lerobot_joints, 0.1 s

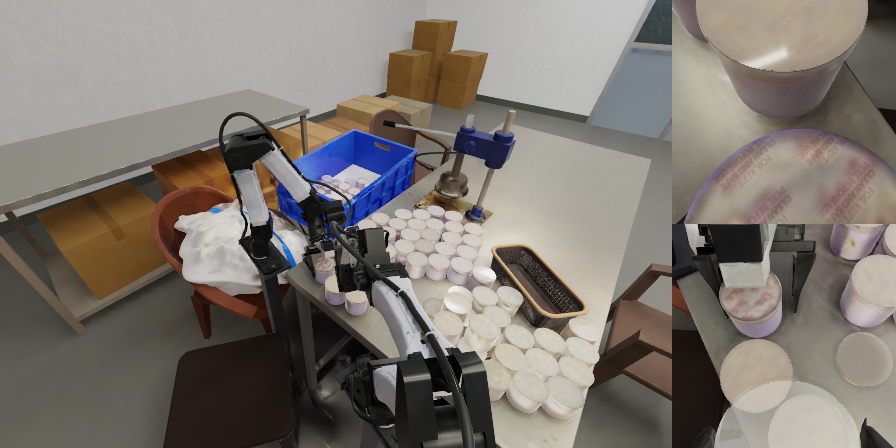R joints 62 51 34 -27 -7 -6, 114 -46 145, 23 68 -69, 94 -33 -1, 66. L joints -27 85 27 -23 45 75, 128 99 20, -23 -68 -70, -96 29 3, 77. Camera -232 -451 732, 46 63 -62, 81 -59 0
{"right_j1.pos": 61.5, "right_j2.pos": 51.2, "right_j3.pos": 33.6, "right_j4.pos": -27.0, "right_j5.pos": -6.7, "right_j6.pos": -5.9, "right_grip.pos": 72, "left_j1.pos": -27.5, "left_j2.pos": 84.7, "left_j3.pos": 26.5, "left_j4.pos": -23.4, "left_j5.pos": 45.1, "left_j6.pos": 75.1, "left_grip.pos": 84}

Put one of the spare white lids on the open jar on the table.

{"right_j1.pos": 66.6, "right_j2.pos": 63.3, "right_j3.pos": 36.7, "right_j4.pos": -19.4, "right_j5.pos": -2.8, "right_j6.pos": -2.3, "right_grip.pos": 67, "left_j1.pos": -19.3, "left_j2.pos": 97.5, "left_j3.pos": 24.3, "left_j4.pos": -19.9, "left_j5.pos": 63.6, "left_j6.pos": 91.4, "left_grip.pos": 85}
